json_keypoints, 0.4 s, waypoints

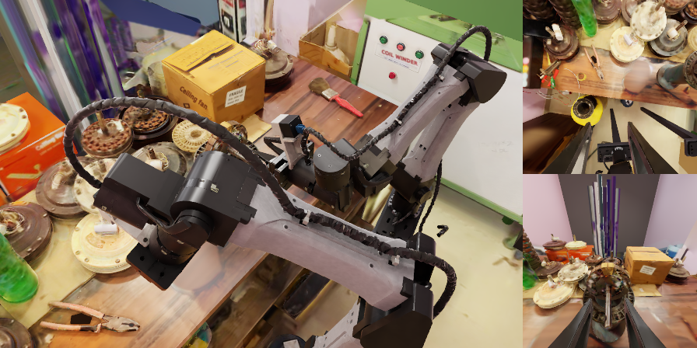R 280 -43 254, 98 -21 -6, -21 -98 1, 41. L 276 271 310, 46 -3 -89, -3 -100 2, 47. Camera -11 487 879, 31 -57 -76, -87 -48 0
{"right": {"points": [163.3, -17.4, 261.3, 286.8, -12.9, 253.9, 273.9, -72.7, 254.5]}, "left": {"points": [221.5, 274.5, 416.9, 275.1, 237.4, 310.7, 277.4, 304.1, 309.5]}}

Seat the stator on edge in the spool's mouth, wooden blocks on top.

{"done": true}
